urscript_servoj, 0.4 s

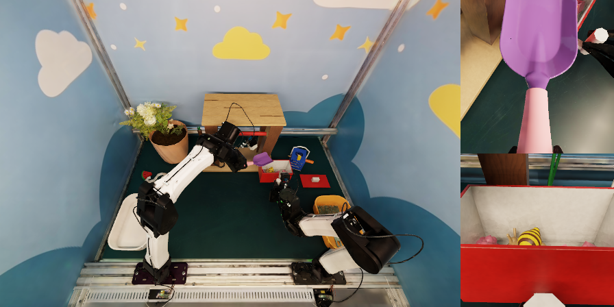R joints 33 87 19 48 29 10, 350 -184 116, 95 2 -31, 2 -100 0, 20. L joints -33 111 110 -56 19 17, 368 -15 239, 24 -56 -79, -86 -50 9, 22. Camera -105 57 884, 64 -2 -77, 0 -100 2
servoj([0.5818, 1.5137, 0.3379, 0.8313, 0.5024, 0.1745]) # right
rq_move(199) # right
servoj([-0.5828, 1.9294, 1.9197, -0.9707, 0.3359, 0.3049]) # left
rq_move(193) # left

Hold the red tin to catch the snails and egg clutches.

servoj([0.7511, 1.6268, 0.4414, 0.7180, 0.8275, 0.3696]) # right
rq_move(245) # right
servoj([-0.5836, 1.9294, 1.9196, -0.9705, 0.3359, 0.3048]) # left
rq_move(243) # left
